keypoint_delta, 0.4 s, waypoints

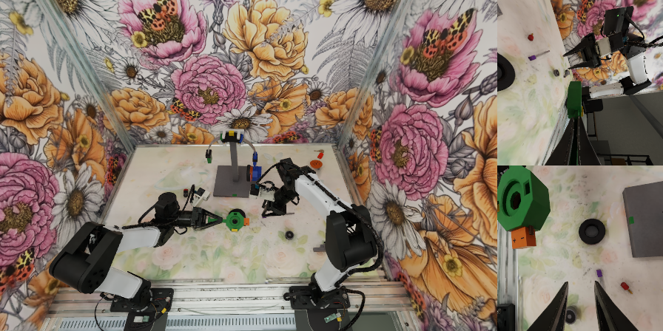R 63 762 414, -54 84 -5, 11 13 99, 37. L -111 733 358, 99 11 0, 11 -97 -24, 7. Camera 887, 0 77 64, 100 0 0

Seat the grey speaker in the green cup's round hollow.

R536507454578543499653533526 L501498496498505491500492489
